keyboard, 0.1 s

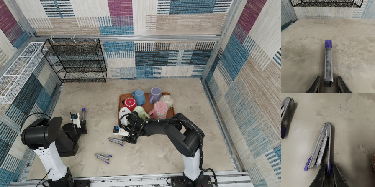R -113 869 367, -62 78 1, 2 1 100, 14. L -397 871 483, -6 41 91, 100 -1 6, 33. Camera 883, -1 77 64, 100 2 0

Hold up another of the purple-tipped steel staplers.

R> d1 x7 L> d1 r4 s8
